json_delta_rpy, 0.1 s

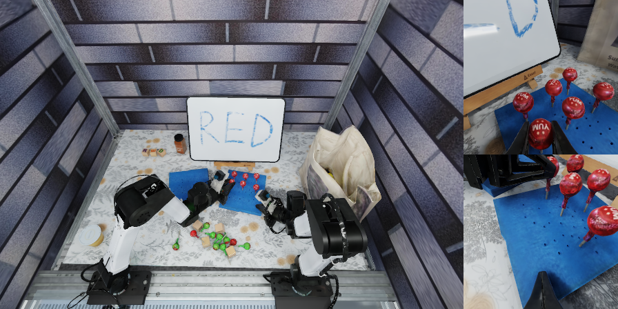R 275 -182 31, 53 68 -51, 80 -60 4, 0. L 367 -68 72, 70 -69 -19, -71 -71 -1, 24. Camera -142 -76 873, 64 0 -77, 0 -100 0

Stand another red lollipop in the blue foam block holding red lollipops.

{"left": {"grip": 0.00}}
